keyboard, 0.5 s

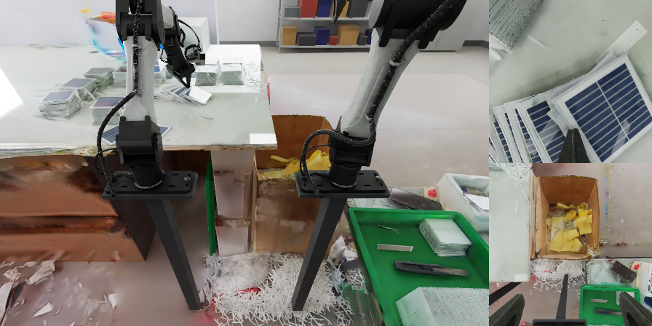R 273 101 686, 0 88 47, 100 -1 2, 92. L -230 371 934, 15 96 24, 70 6 -71, 0. Camera 1205, 0 64 77, 100 0 0

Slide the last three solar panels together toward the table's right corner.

L> f17
